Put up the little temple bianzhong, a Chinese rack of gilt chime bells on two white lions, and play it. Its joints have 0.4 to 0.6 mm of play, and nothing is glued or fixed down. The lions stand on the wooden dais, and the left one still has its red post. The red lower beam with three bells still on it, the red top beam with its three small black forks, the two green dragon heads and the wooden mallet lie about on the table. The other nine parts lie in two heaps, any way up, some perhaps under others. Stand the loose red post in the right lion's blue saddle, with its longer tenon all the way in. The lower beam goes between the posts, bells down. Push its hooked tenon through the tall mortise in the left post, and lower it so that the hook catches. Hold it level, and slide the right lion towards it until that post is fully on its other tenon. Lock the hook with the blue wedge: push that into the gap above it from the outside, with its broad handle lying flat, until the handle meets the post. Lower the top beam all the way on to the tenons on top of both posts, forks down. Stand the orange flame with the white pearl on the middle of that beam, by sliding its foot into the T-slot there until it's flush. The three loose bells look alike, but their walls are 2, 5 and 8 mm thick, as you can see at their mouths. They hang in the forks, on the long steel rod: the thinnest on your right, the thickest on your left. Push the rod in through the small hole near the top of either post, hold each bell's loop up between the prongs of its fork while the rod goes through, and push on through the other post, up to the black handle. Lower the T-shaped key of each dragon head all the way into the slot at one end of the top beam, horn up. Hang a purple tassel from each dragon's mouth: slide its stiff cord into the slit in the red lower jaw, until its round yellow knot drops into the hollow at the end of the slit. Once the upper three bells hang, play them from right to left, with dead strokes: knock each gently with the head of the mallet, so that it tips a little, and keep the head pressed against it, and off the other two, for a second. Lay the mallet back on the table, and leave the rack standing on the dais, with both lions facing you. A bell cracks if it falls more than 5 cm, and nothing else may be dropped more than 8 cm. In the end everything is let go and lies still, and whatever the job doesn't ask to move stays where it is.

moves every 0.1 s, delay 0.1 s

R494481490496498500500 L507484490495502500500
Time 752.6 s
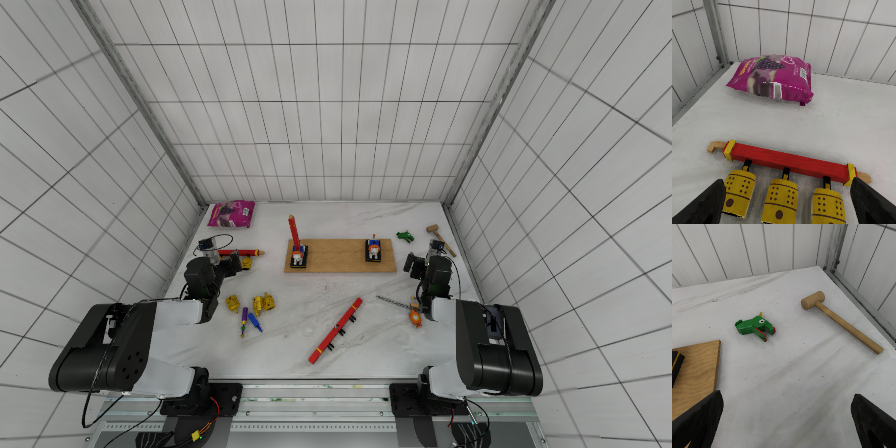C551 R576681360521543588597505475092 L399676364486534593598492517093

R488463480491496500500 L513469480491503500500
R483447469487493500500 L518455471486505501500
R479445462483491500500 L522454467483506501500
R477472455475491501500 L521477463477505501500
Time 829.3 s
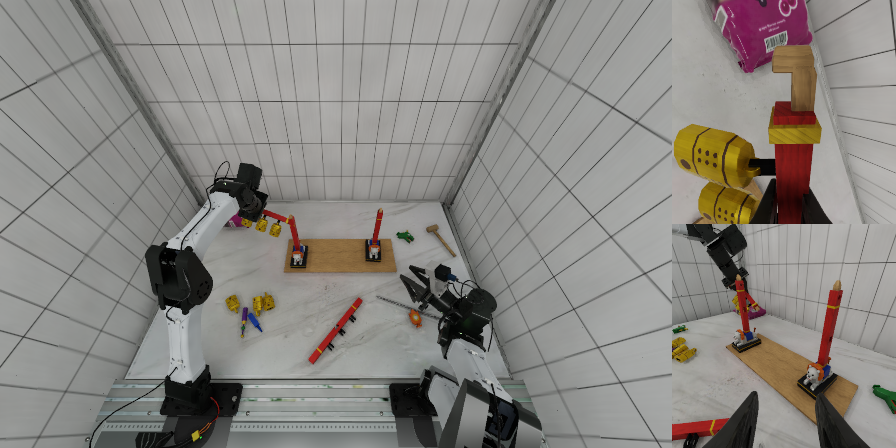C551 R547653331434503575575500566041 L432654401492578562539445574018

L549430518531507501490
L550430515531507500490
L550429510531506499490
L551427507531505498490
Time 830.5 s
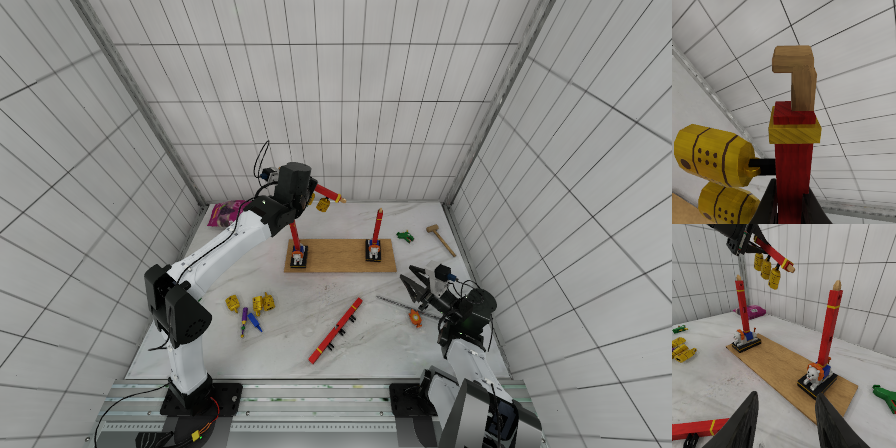C551 R547653331434503575575500566041 L477620391508533594545415526018

L533479481518497488490
L531486480517497488490
L528492480515497487490
L525496480515497485490
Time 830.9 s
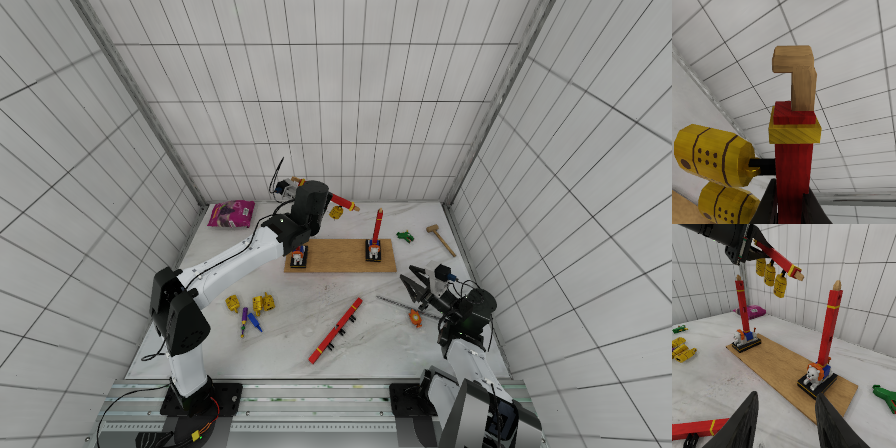C551 R547653331434503575575500566041 L488627383508526596544412520018

L522497480514496484490
L515485487514496484490
L513486487514496483490
L512493486514496482490
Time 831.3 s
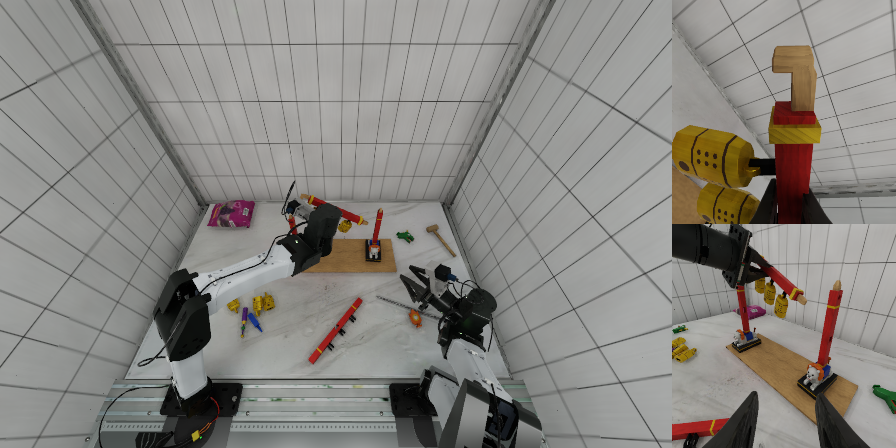C551 R547653331434503575575500566041 L492633378507521597539409517018

L513506482512497482490
L513500486510498484490
L511499487511498483490
L507503488512497481490
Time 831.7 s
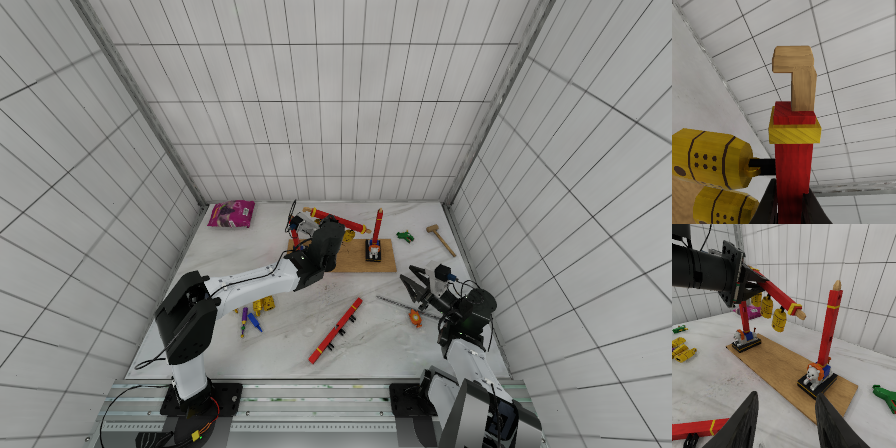C551 R547653331434503575575500566041 L493641373506517598533407514018

L505518485511497481490
L507511489509498484490
L505511489510498482490
L502515488510498481490
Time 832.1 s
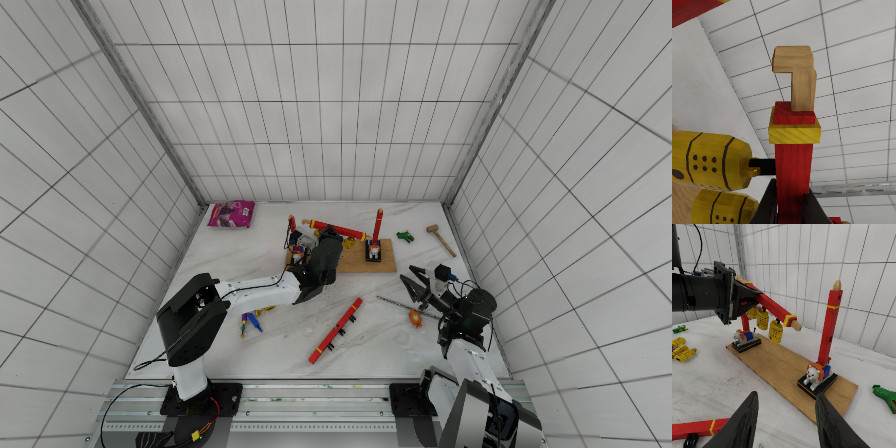C551 R547653331434503575575500566041 L492647369505513599526404512018

L499525485509498481490
L502521488508498484490
L502514489508499484490
L501506490508499484490
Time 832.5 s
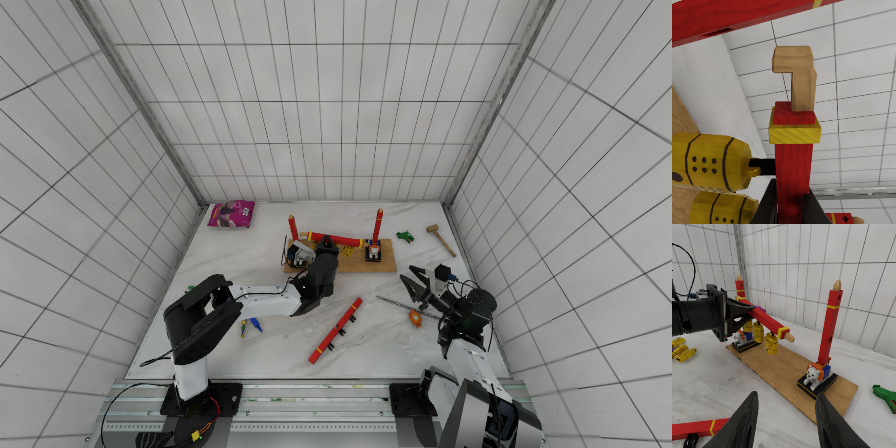C551 R547653331434503575575500566041 L489657364503510599517402509018

L499505489508499485490
L500506490507500486490
L502506491506500488490
L503506492506501489490
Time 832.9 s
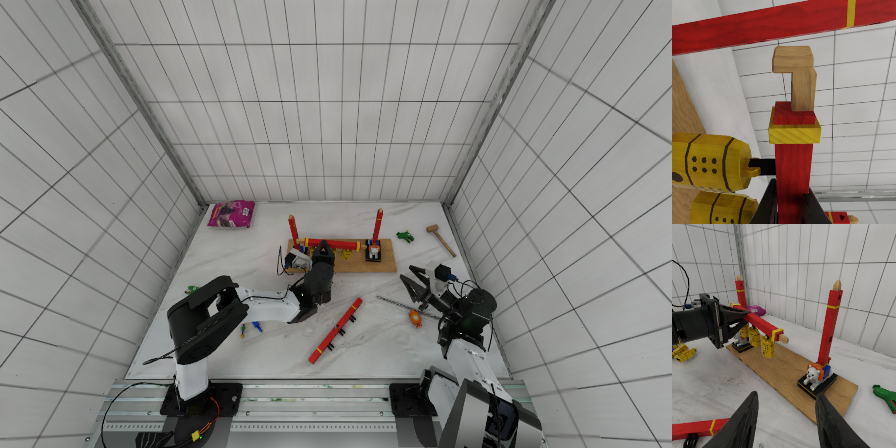C551 R547653331434503575575500566041 L487659362502507600511401507018

L504505493505501490490
L504505493505501490490
L504506493505501491490
L505506493505501491490
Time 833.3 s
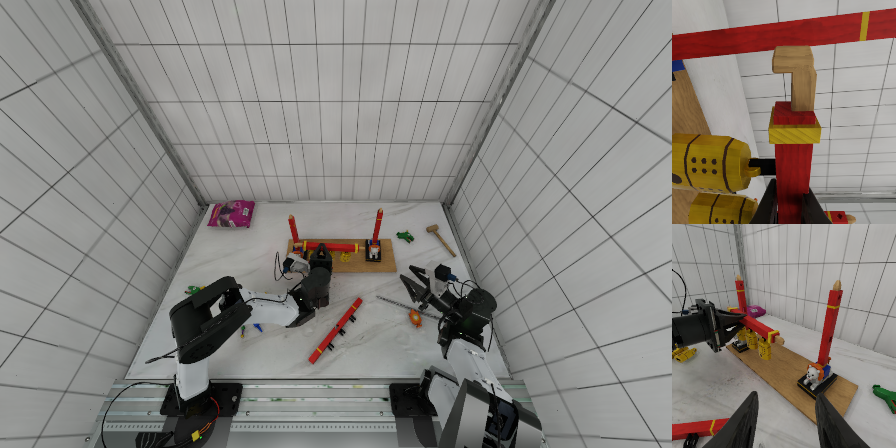C551 R547653331434503575575500566041 L485661361502505600507400505018

L506505495504501492490
L507502496504501493490
L507500497504502493490
L507500497503502494490
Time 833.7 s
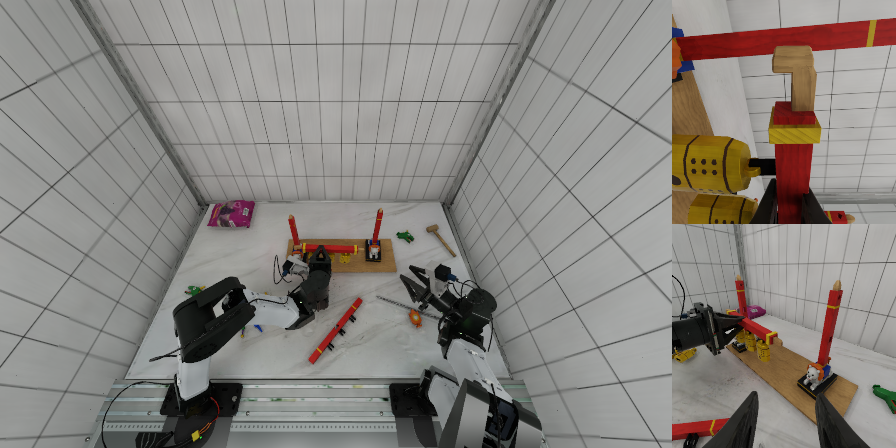C551 R547653331434503575575500566041 L485662360501504600505400504018

L508501497503502494490
L508502497503502494490
L507501497503502495490
L505498498502501496490
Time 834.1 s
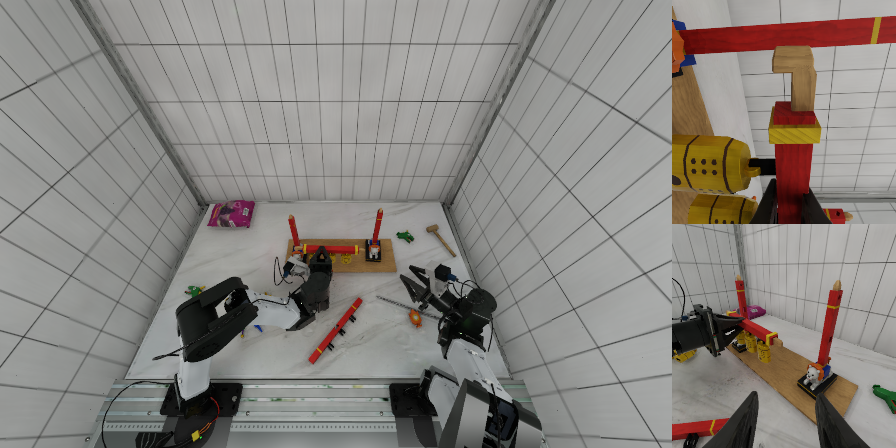C551 R547653331434503575575500566041 L486663359502503600504400503018

L502494500502501496490
L501494500502500497490
L501496501
L501498501
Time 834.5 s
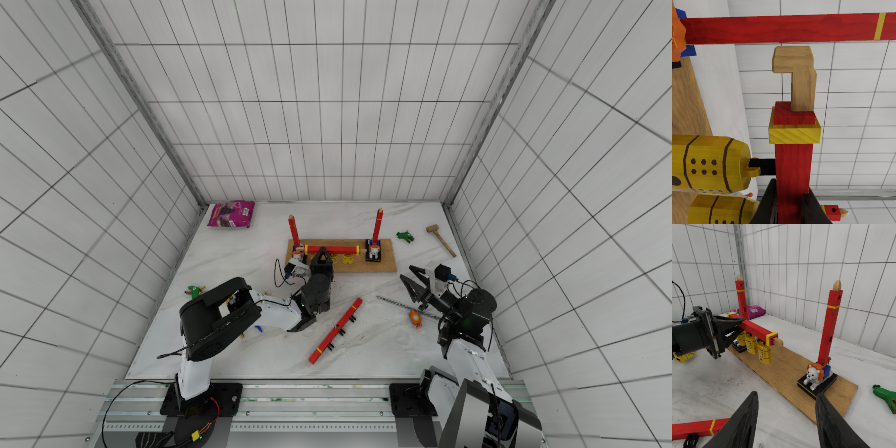C551 R547653331434503575575500566041 L487662359503501600500400501018

hold
hold
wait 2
R497487517498496499500
R494473534497492497500
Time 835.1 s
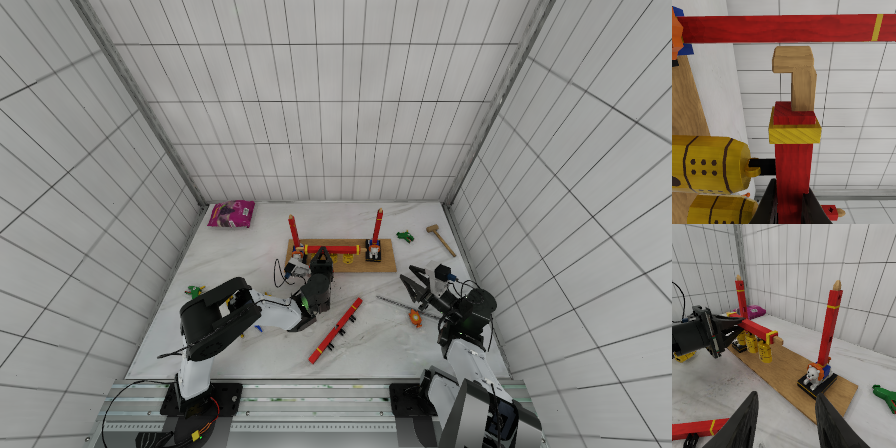C551 R547652332434503575575501566041 L487662359503501600500400501018

R489460548497490496500
R486460551496490495500
R479468548494490496500
R475473547491490496500
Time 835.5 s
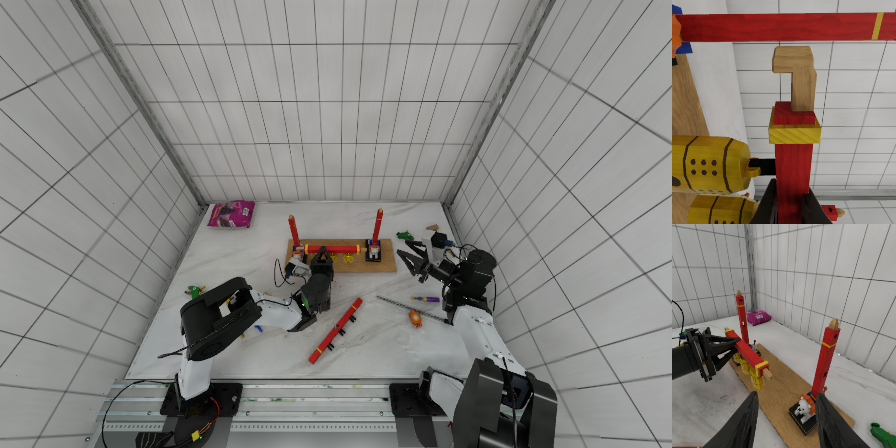C551 R541635351424507564564498576041 L487662359503501600499400501018

R473479539491491495500
R473483532492491495500
R474488526493492495500
R470493524493491495505
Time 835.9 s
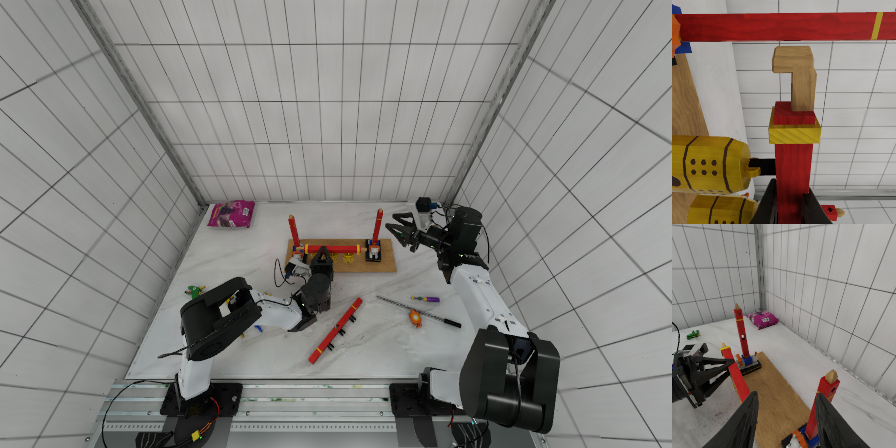C551 R534628362419513557557498582041 L487662359503501600500400501018

R467494523493491494505
R464494521494490494500
R462496518495490494500
R461500515495490494500
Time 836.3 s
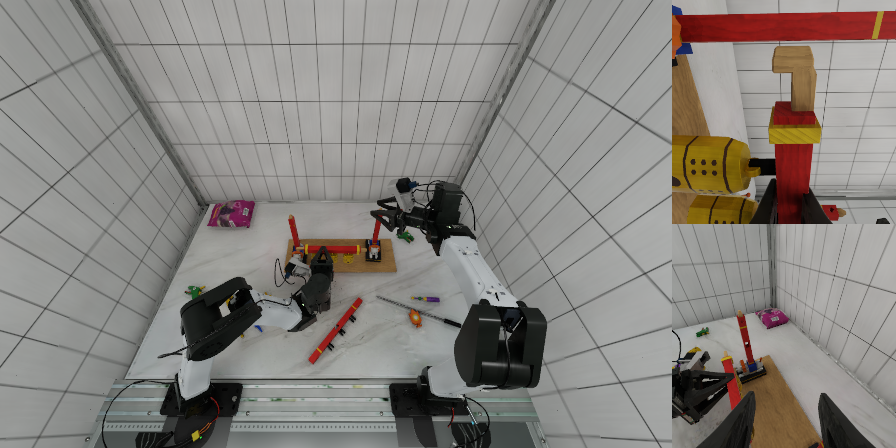C551 R521624371414521546547499588046 L487662359503501600500400501018

R460503513495489493500
R458506511496489493500
R457509509496489493500
R457512505496489493500
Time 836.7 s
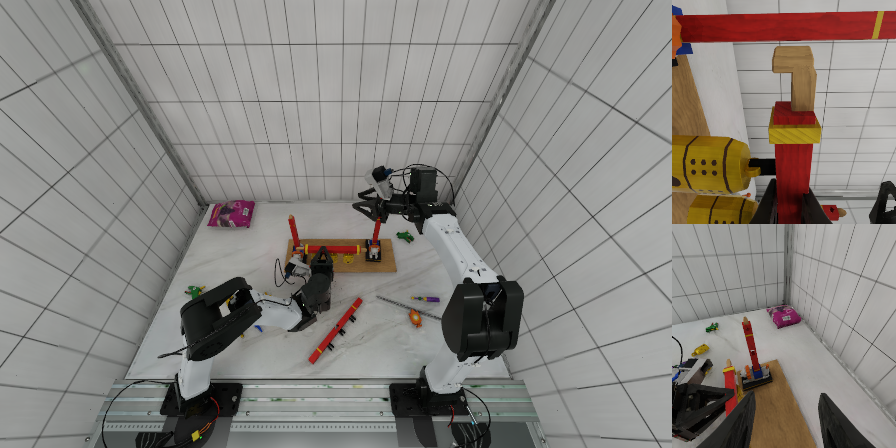C551 R507625375411528535536499593046 L487662359503501600500400501018

R457515503496489493500
R458516501497489493500
R459518499497489493500
R459519496498488493500
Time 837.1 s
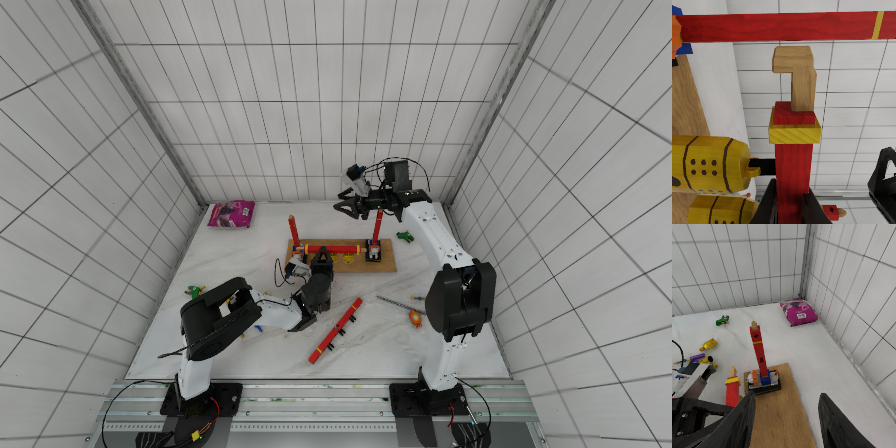C551 R494628376409534525527499596046 L487662359503501600500400501018

R459520494498488493500
R462519492498489493500
R472515493498492495500
R478514492498493495500
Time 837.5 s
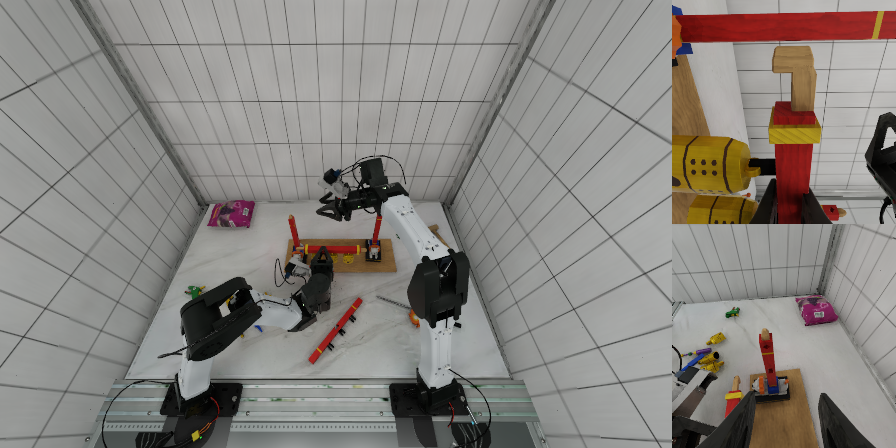C551 R481633375409540515515499599046 L487662359503501600500400501018

R482513493499494496500
R482511494499494497500
R482511493499494497500
R484510493499495498500
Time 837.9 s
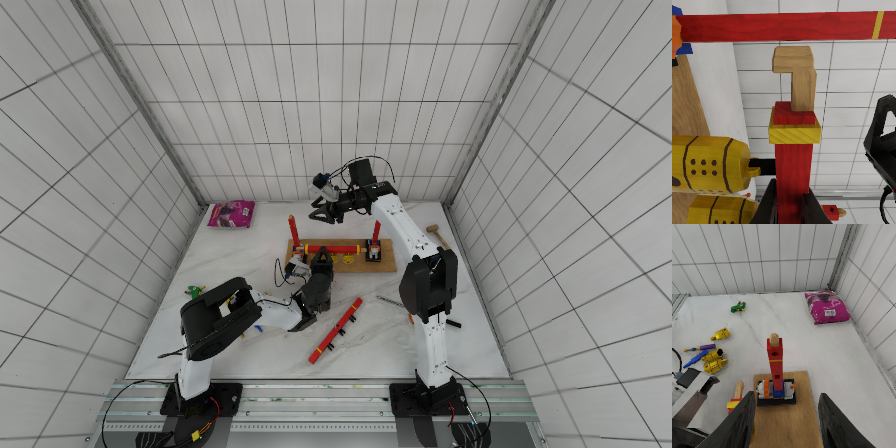C551 R476636374410543510511499599046 L487662359503501600500400501018

R487508495499495498500
R489507495499496499500
R490507497499496499500
R490508495499496499500
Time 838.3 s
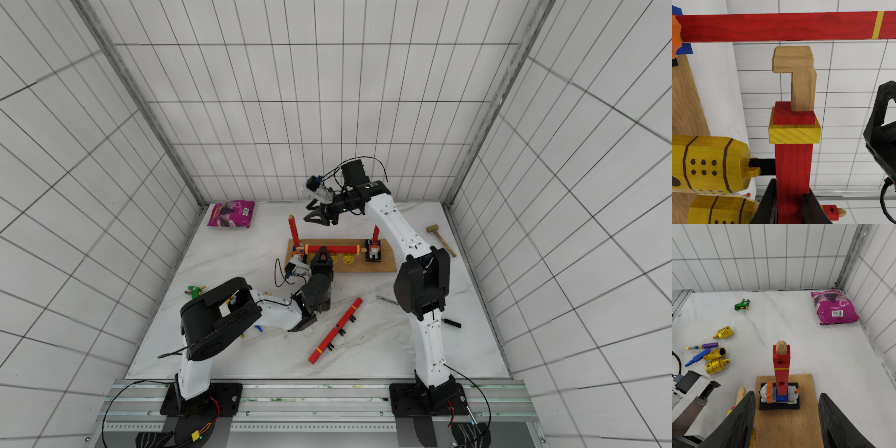C551 R473637373411545508508499600046 L487662359503501600500400501018

R489508496499496499500
R491506496499497499500
R493504497
R496503498
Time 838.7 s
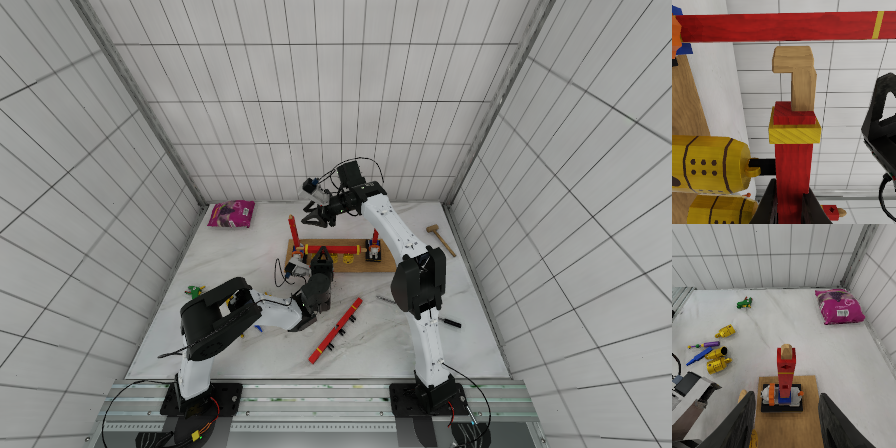C551 R471638372411546506506499600046 L487662359503501600500400501018

R497502499
R497502499
R496503499
R497503499
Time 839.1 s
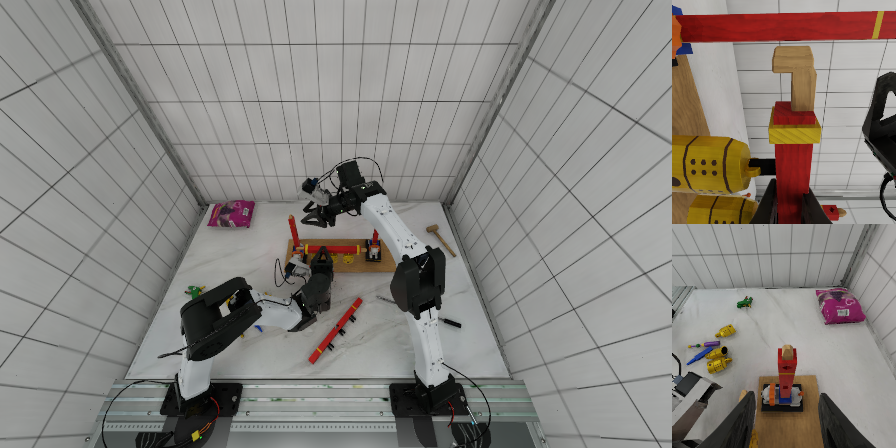C551 R471639372411546506506499600046 L487662359503501600500400501018

R497502498
R498500498
R499498498
R499497498
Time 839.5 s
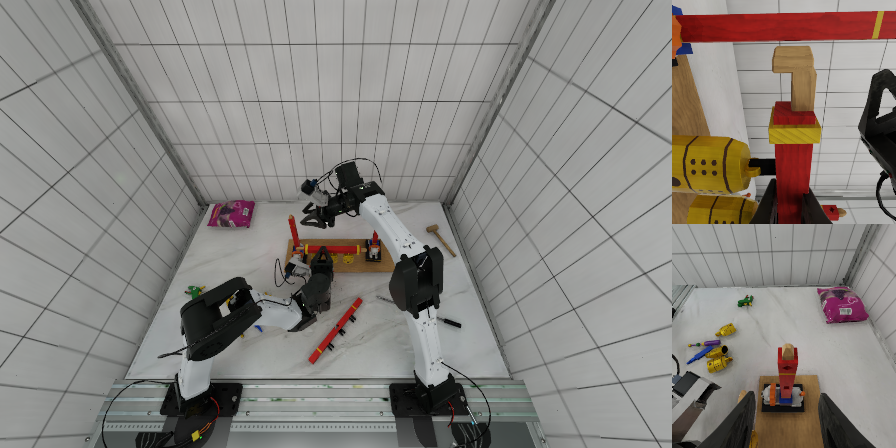C551 R471640372412546505505500600046 L487662359503501600500400501018

R500497499
R499498499
R500498499
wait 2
R492504500
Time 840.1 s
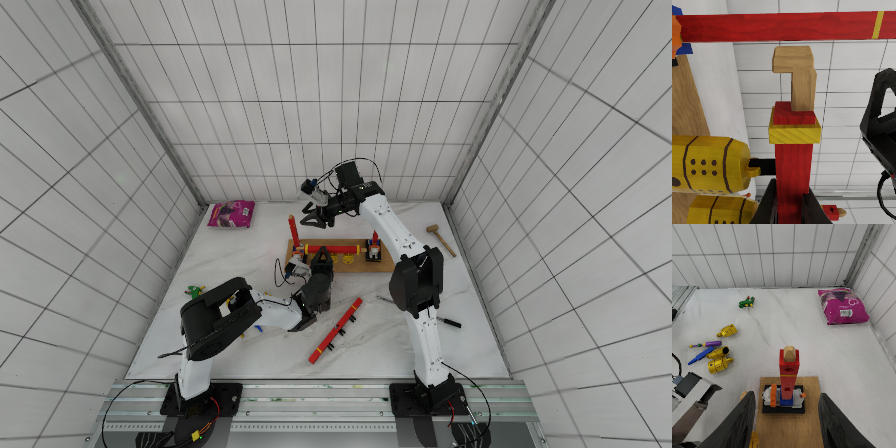C551 R471639372411546504505500600046 L487662359503501600500400501018

R486508501500499501500
R482511502
R485512503
R488511505
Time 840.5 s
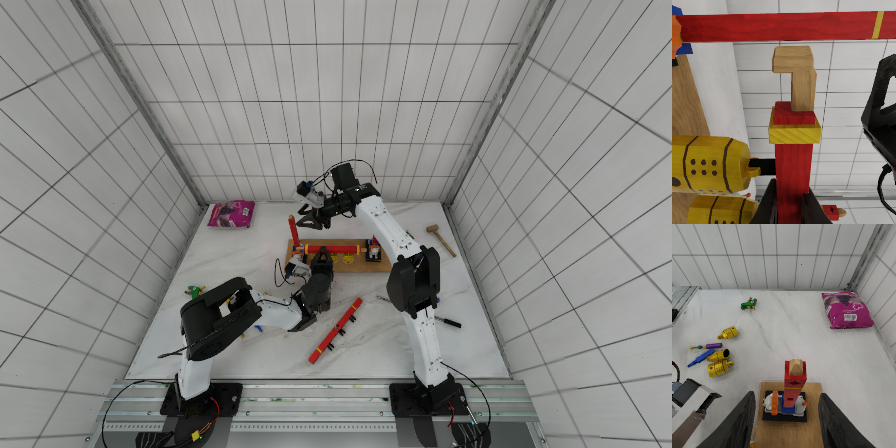C551 R466641370411545502502499600046 L487662359503501600500400501018

R491509506
R491509506
R491511506
R491512506499503499500
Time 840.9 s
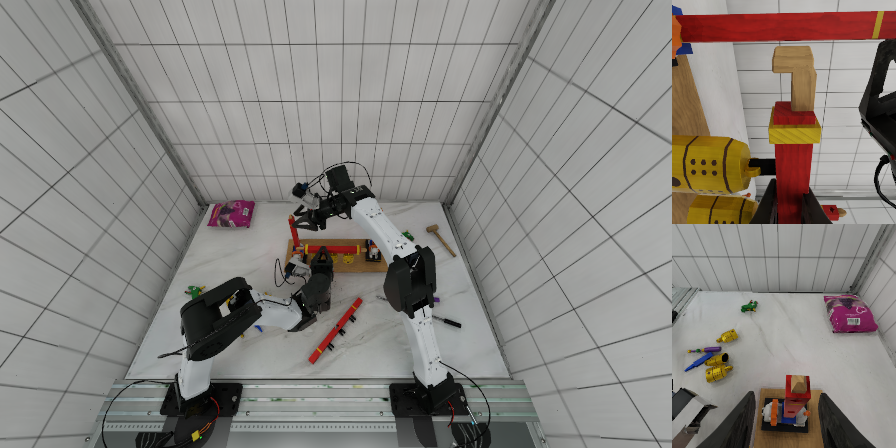C551 R463641370410544501501499600046 L487662359503501600500400501018

R494511507499503499500
R495510507499503499500
R495511507499503499500
R496510507499503498500
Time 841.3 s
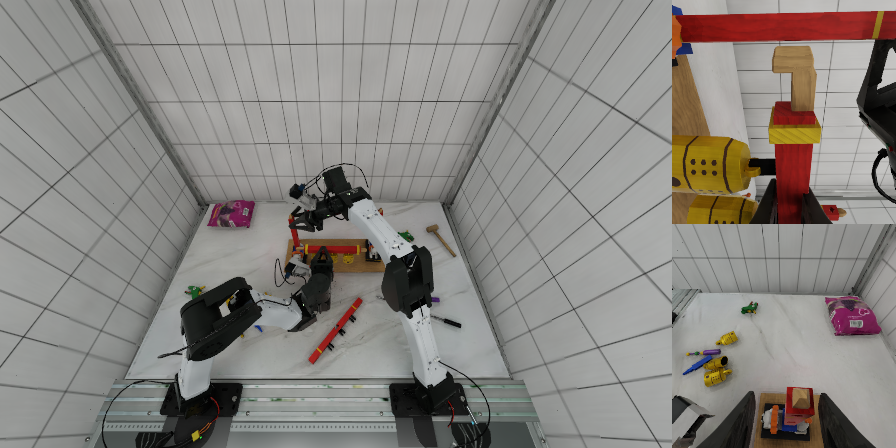C551 R461643370410543501501500600046 L487662359503501600500400501018

R497509506500503498500
R499507506500503498500
R500505506500503499500
R501504506500503499500
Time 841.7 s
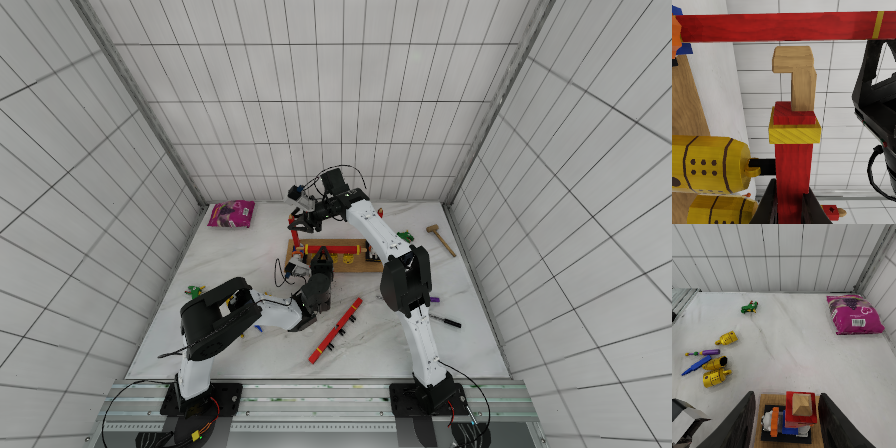C551 R460644371410544501501500600046 L487662359503501600500400501018

R501504506500503499500
R501505505500503499500
R501504504
R501504502500502499461
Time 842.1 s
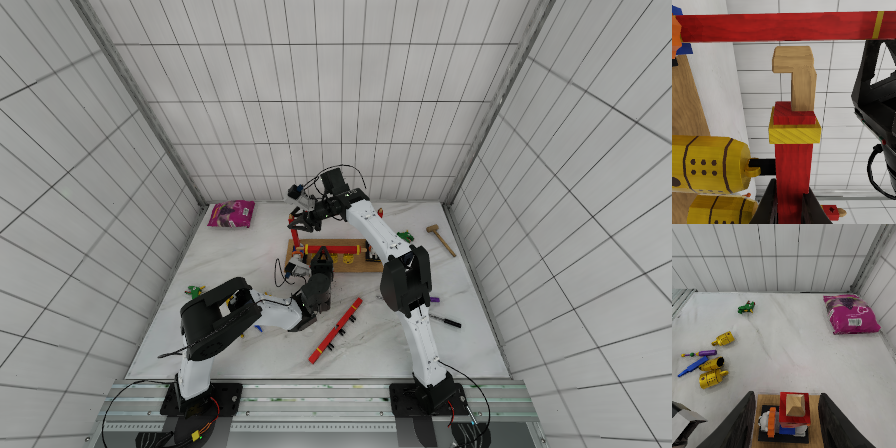C551 R460645372410544503503500600037 L487662359503501600500400501018

R501501501500501499461
R500500500500500500480
R500499500500500500490
R500499500500500500490
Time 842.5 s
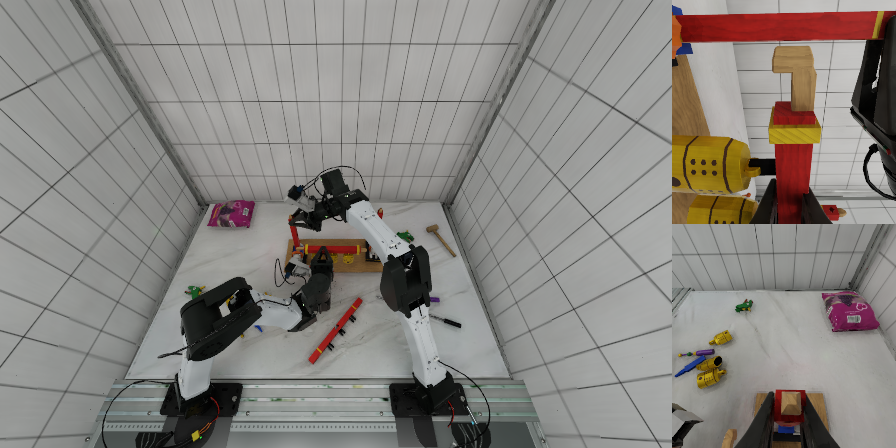C551 R460645372411545503504500600018 L487662359503501600500400501018

R500499500500500500490
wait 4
R500500500 L499499506
R500501500 L498500513
L500500518
L501502520
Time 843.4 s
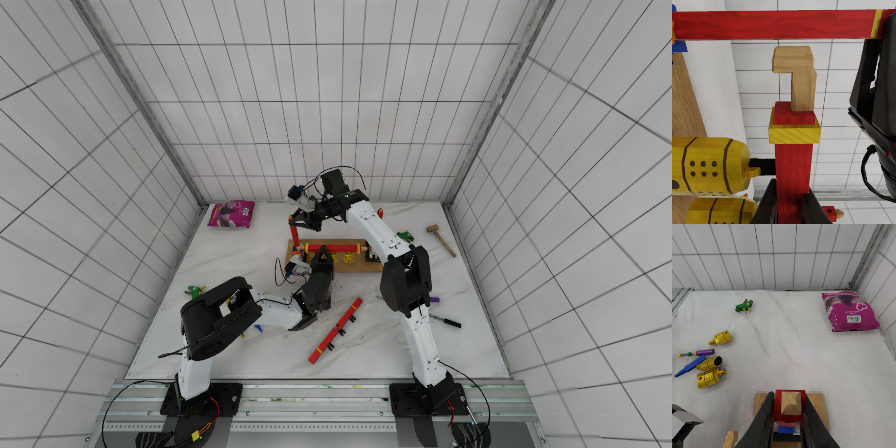C551 R460645372411545503504500600018 L487661362501500600499400500018

L502504520
L504504518
L505504517499503502490
L505504516499503502490
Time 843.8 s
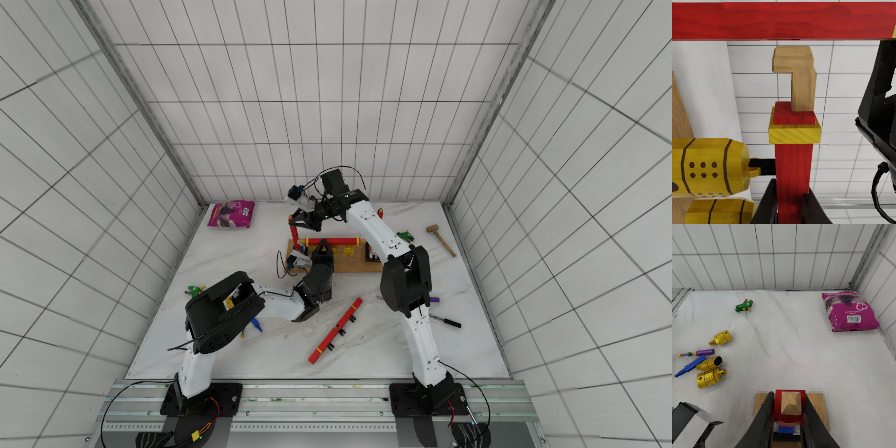C551 R460645372411545503504500600018 L487661368501500600499400500018

L504504513
L503504511
L503504510
L502503511
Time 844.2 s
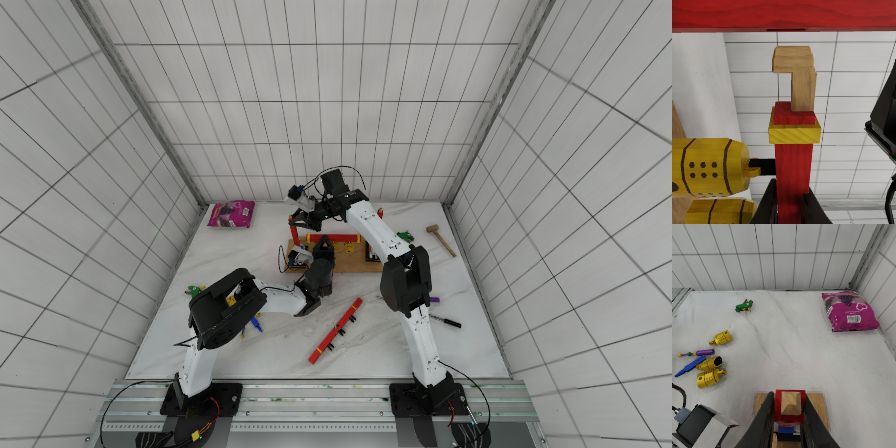C551 R460645372411545503504500600018 L488661371502500600499400500018

L502503509
L499504507
L498504505
L498504504
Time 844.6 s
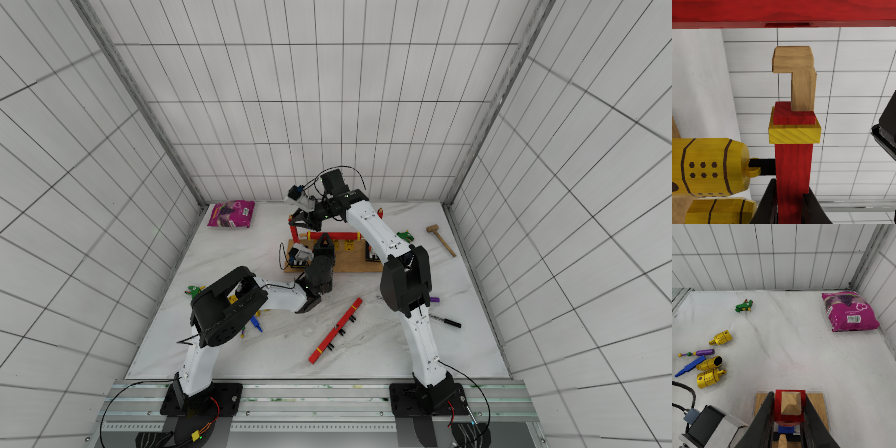C551 R460645372411545503504500600018 L488661373503501600500400501018

L499504503
L499504502
L500504502
L500504501
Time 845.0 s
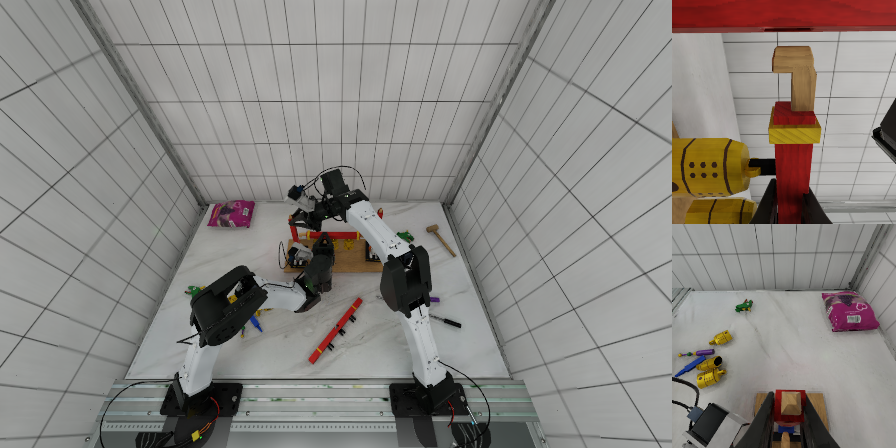C551 R460645372411545503504500600018 L488661374503501600500400501018

L500504501
L500503501
hold
hold
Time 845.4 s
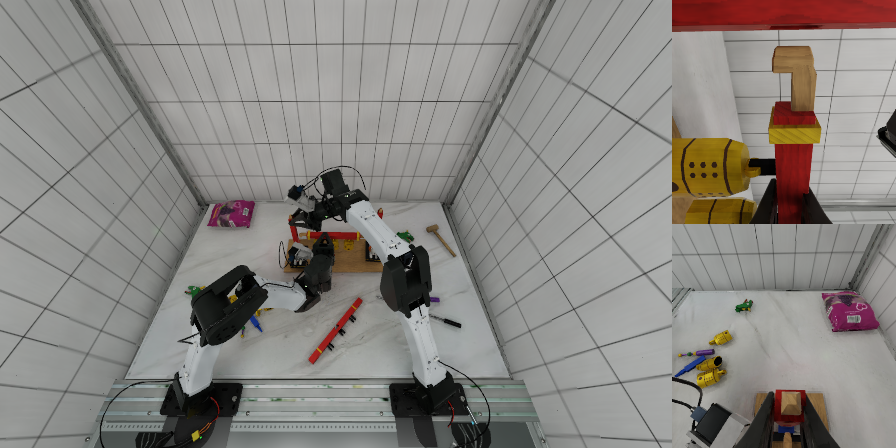C551 R460645372411545503504500600018 L488662374504501600500400501018

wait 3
L498500500
L497500500500501500490
L497500500
L496500500
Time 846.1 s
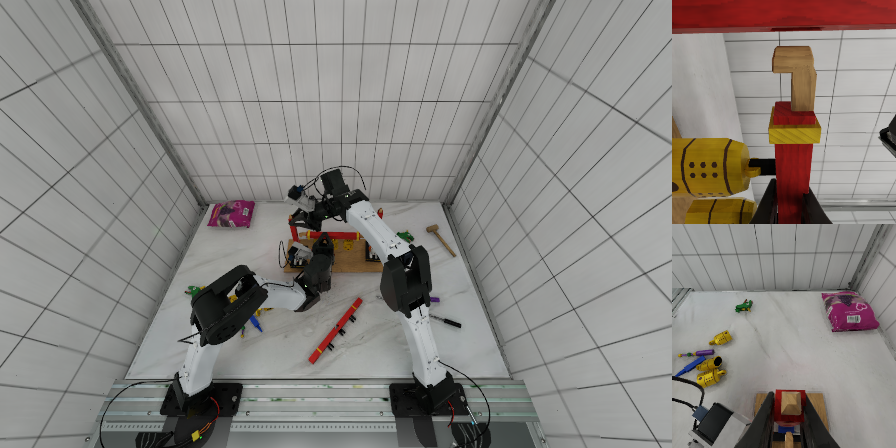C551 R460645372411545503504500600018 L487662374504501600501400501018

L496500498
L496500498
L496499498
L496498498
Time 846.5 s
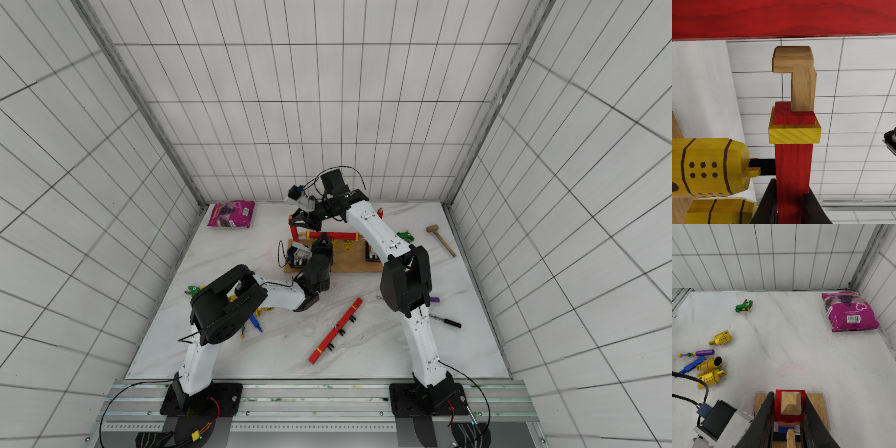C551 R460645372411545503504500600018 L487663375504502600501400502018

L495497498
L495497498
L495495498
L495494498
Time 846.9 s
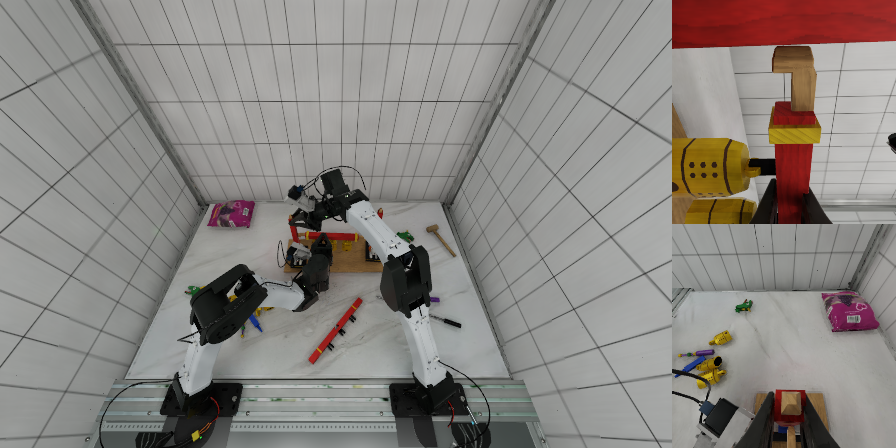C551 R460645372411545503504500600018 L486664375505503600502400503018

L495494497
L494493498
L494492498502499498490
L493491498502499497490
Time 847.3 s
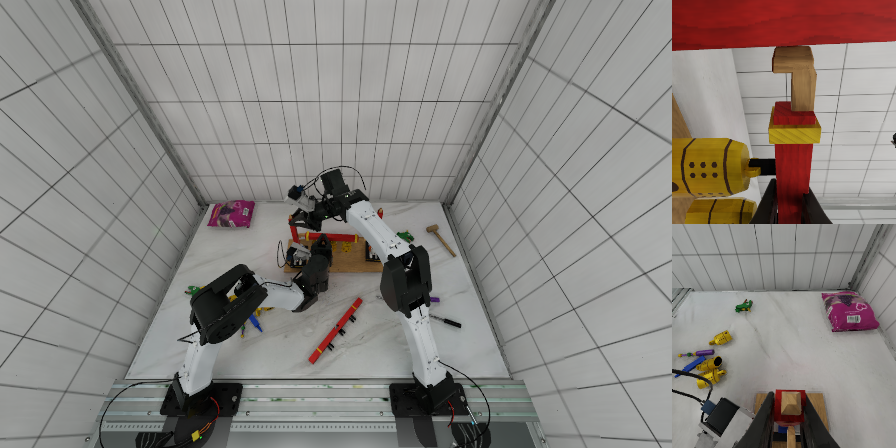C551 R460645372411545503504500600018 L486665374506503600503400503018

L493490498502498497490
L493490498502498497490
L494489499503498497490
L494489499503499497490
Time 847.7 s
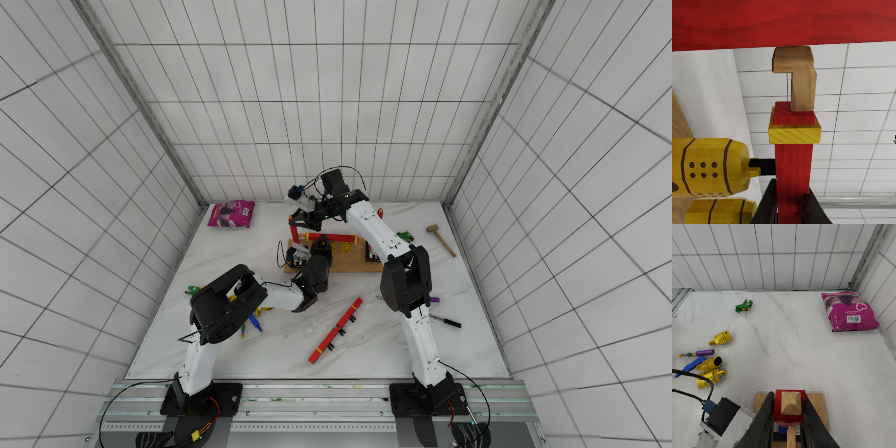C551 R460645372411545503504500600018 L486665374506503600503400503018

L494489499503498497490
L494490499502498497490
L494491500502498498490
L494491500501498498490
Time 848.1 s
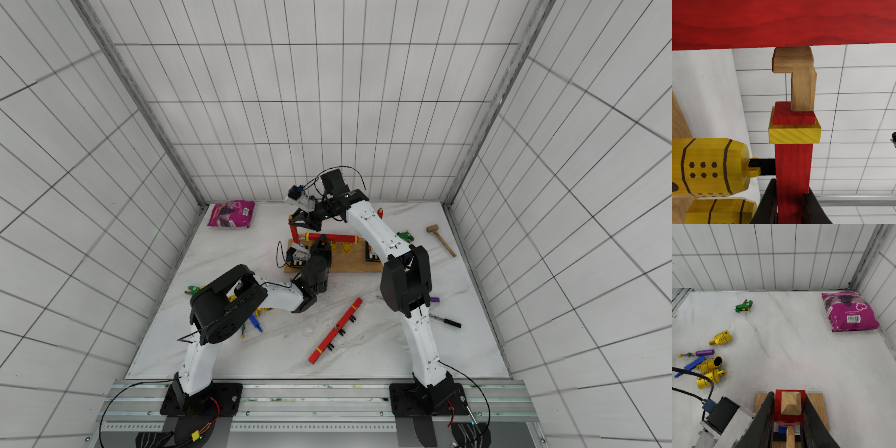C551 R460645372411544503504500600018 L486665374508503600502400502018

L494491500501497498490
L495492501501497498490
L495495501501497499490
L496498501
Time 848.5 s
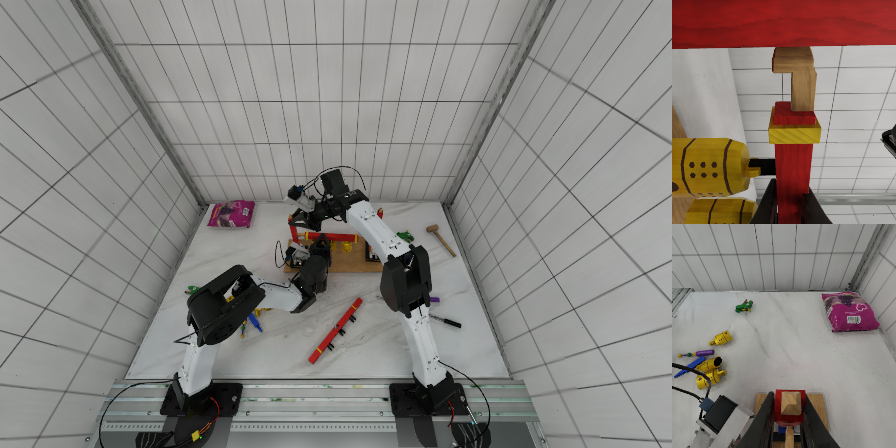C551 R460645372410544503504500600018 L486663374507502600501400502018

L496499501
L496499501
L496499501
L496499501
L496499501
L497499501
L497499501
L498499501
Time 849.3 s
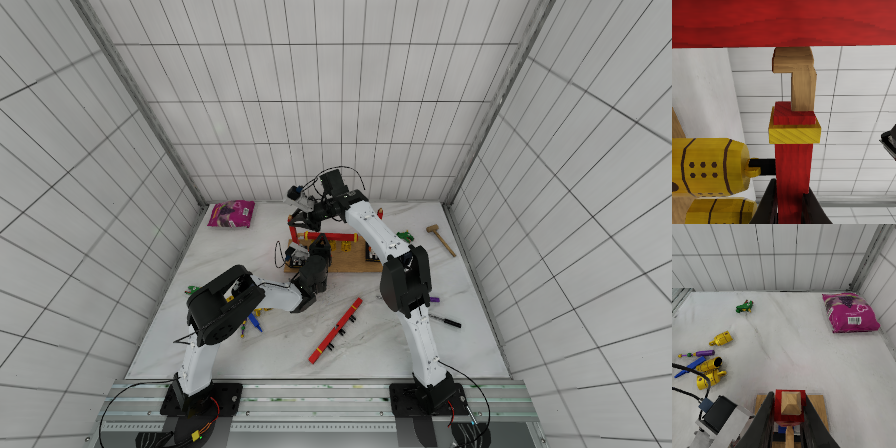C551 R459645372410544503503499600018 L485663374506501600500400501018

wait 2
R502501500
R502501501
R502501500 L503499500
L505499498
L505499499
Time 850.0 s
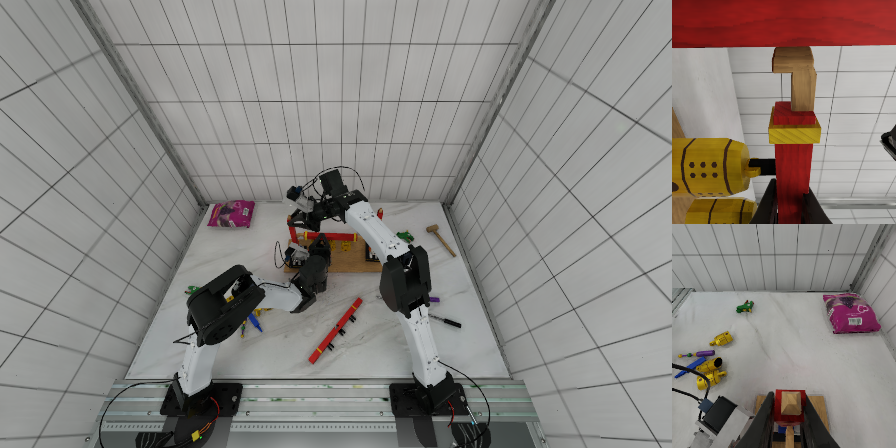C551 R459645372410544503503499600018 L484662374503501600500400501018

L505500499
L511502498499504500490
L516502496499506500490
L514502498499506500490
